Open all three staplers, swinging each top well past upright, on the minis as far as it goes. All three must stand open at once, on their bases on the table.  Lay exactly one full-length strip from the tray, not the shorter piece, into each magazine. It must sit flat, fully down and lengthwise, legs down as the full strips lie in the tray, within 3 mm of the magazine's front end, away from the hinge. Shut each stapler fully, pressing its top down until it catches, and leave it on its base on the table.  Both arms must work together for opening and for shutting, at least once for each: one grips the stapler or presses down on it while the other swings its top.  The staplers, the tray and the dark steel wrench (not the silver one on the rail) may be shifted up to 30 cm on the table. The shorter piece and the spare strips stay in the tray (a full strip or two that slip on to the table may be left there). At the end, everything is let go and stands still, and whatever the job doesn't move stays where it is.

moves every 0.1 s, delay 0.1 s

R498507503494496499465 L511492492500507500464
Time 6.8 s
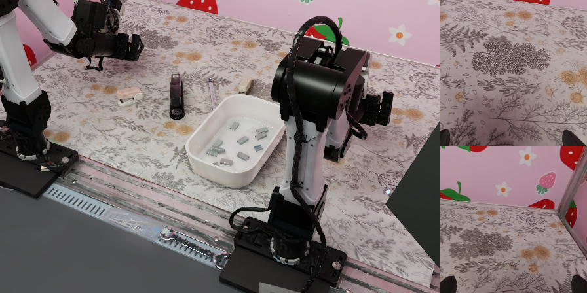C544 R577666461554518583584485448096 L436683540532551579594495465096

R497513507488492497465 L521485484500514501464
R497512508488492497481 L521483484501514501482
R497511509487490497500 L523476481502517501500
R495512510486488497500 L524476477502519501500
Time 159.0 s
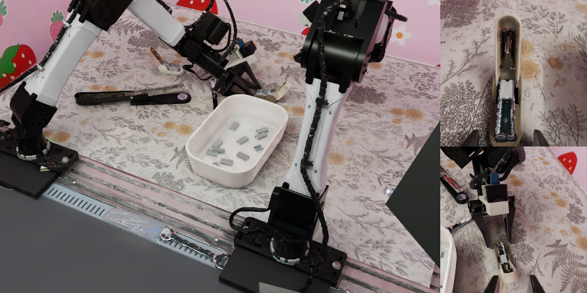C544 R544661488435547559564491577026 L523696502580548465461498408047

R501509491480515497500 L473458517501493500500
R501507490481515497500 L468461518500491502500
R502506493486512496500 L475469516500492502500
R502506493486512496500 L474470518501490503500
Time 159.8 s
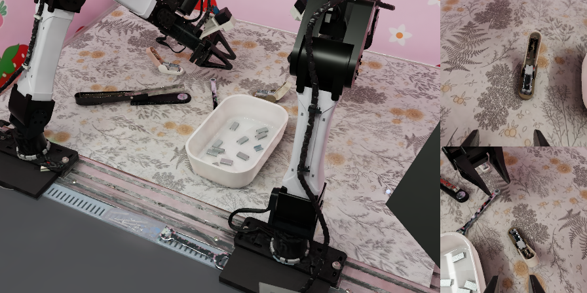C544 R540660484447563557578510562026 L508680513584551479477497403047

R502508494488514496500 L466475515500487503500
R499509494486515496500 L460475515499485505500
R501508495489513495500 L469477513501488503500
R502508496489514495500 L468476512501487503500
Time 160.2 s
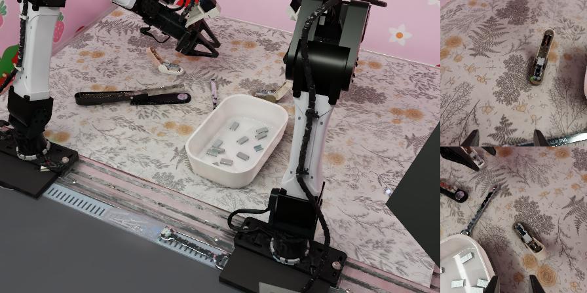C544 R538660483453569555584516552026 L498674518584553489489497401047

R502509495488516495500 L463480510500486504500
R500510495488517495500 L456480510499484505500
R496510495487520494500 L455478512500484504500
R495511495486523494500 L457479509501484504500
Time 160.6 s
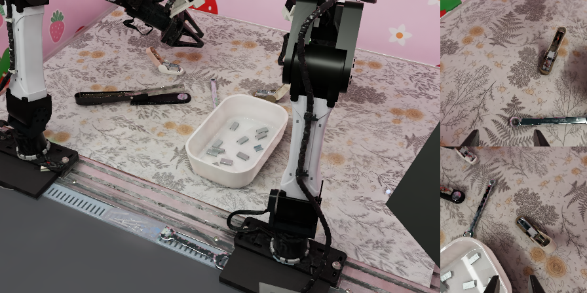C544 R535661482459575553589520541026 L488669522583555500502496400047

R493512496486527493500 L464484505500487503500
R493513497486529493500 L470489502499489503500
R494513496487531493500 L481492502500492503500
R496512496489532493500 L488495500500495502500
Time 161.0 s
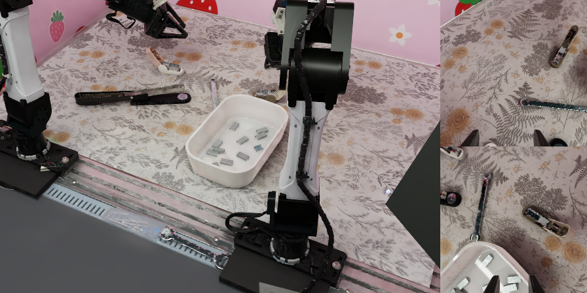C544 R527663480471583548595522520026 L478665525582557509514497401047

R497511494491533493500 L492495500500497502500
R498510493492534492500 L493495499
R497510491493534492500 L494494500
R497510489494535493500 L494493501501497500500
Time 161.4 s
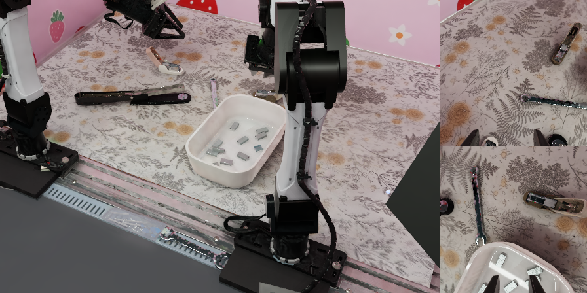C544 R520666478485589544598520493026 L477665525581558510515496401047

R497511485495535493500 L495493501
R498512483495534494500 L496495500
R498514479494534493500
R499515476493533493500
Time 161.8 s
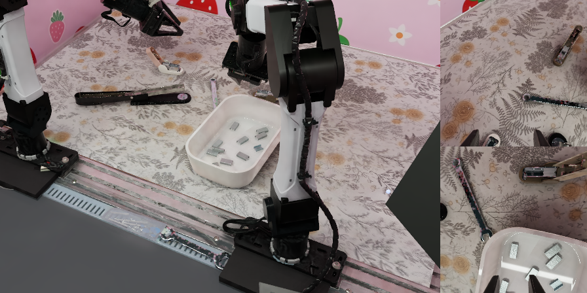C544 R512670473497592538592517466026 L476663525581558513518497402047

R500519472492533492500 L500502500
R502524469491532491500
R505532468491531489500
R508536471492529488500
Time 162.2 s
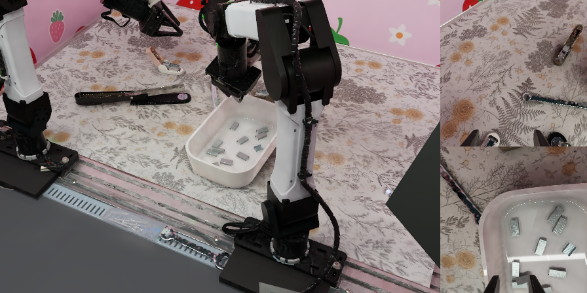C544 R506673464506595530580513442026 L476664525580558513518497402047

R512532478494524487500
R515528490497517488500
R517525498500511489500
R518525502500507490500
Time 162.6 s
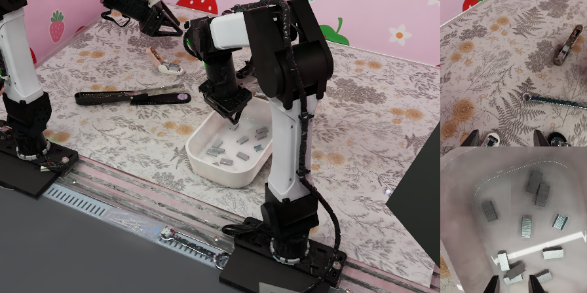C544 R505682457514597520567505426026 L476664525580558513518497402047

R516522505501504490500
R515518508502502491500
R514516507502501491500
R515515506502501491500
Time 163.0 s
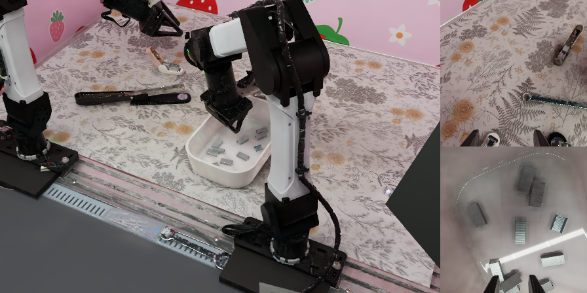C544 R505687456516597518565504424026 L476664525580558513518497402047

R515516506502501491500
R516516506501501490500
R516515506501501490500
R516512506501501490500
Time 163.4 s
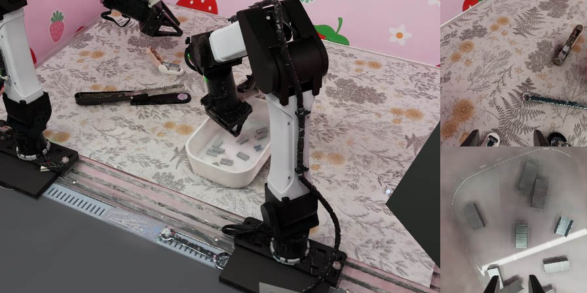C544 R505690456516597519565504424026 L476664525580558513518497402047

R516509505501500491500
R516507505501500491500
R516507504501501490500
R516507504501501490500
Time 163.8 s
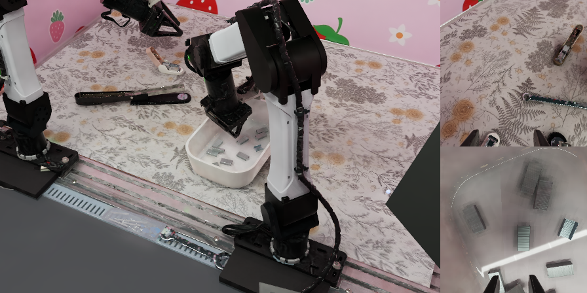C544 R505690457515597519565505424026 L476664525580558513518497402047

R517507503500500490500
R515506503500500491500
R512503502501500493500
R507500502501500495500
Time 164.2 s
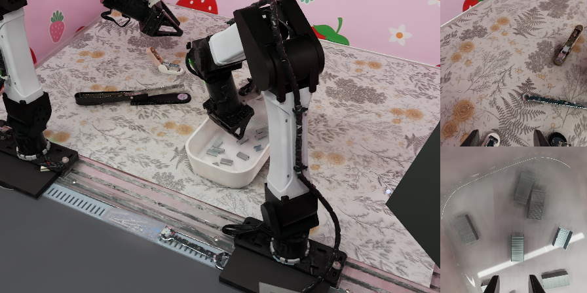C544 R508692457521596519564501424026 L476663525581558513518497402047

R504499501
hold
hold
hold
